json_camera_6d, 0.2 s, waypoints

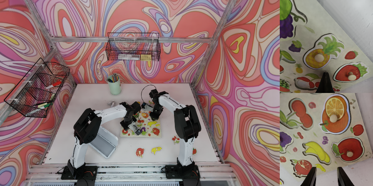R 106 182 940, -10 65 75, 49 -62 61, 35. L -77 248 931, 0 64 77, -75 51 -42, 0. Camera 895, 0 -65 -76
{"right": {"position": [0.106, 0.182, 0.940], "rotation": [-0.864, -0.429, 0.263, 0.494, -0.623, 0.607], "gripper": 0.035}, "left": {"position": [-0.077, 0.248, 0.931], "rotation": [0.661, 0.577, -0.479, -0.750, 0.512, -0.419], "gripper": 0.000}}

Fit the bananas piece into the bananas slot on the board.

{"right": {"position": [0.148, 0.217, 0.891], "rotation": [-0.631, -0.638, 0.441, 0.773, -0.465, 0.432], "gripper": 0.036}, "left": {"position": [-0.078, 0.252, 0.933], "rotation": [0.658, 0.577, -0.484, -0.753, 0.500, -0.428], "gripper": 0.000}}
